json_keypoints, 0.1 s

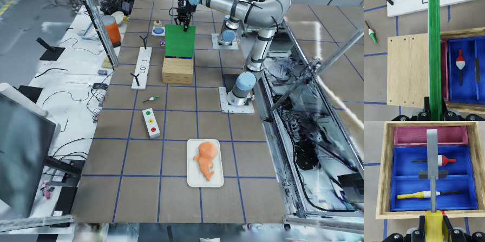R 441 -195 214, 2 43 -90, 100 -3 0, 22. L 416 -3 341, 22 29 -93, -3 -95 -30, 13. Camera 455 1131 1014, -2 -48 -87, -100 -1 3
{"right": {"points": [439.1, -246.8, 322.3, 420.3, -194.5, 214.0, 462.1, -195.8, 214.2]}, "left": {"points": [389.8, -37.5, 452.6, 415.7, -19.1, 335.7, 416.7, 12.5, 345.6]}}

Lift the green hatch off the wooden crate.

{"right": {"points": [423.4, -239.3, 320.4, 415.3, -193.0, 209.5, 435.6, -193.6, 209.6]}, "left": {"points": [391.2, -13.8, 454.0, 417.3, 9.9, 338.8, 417.9, 29.0, 344.6]}}
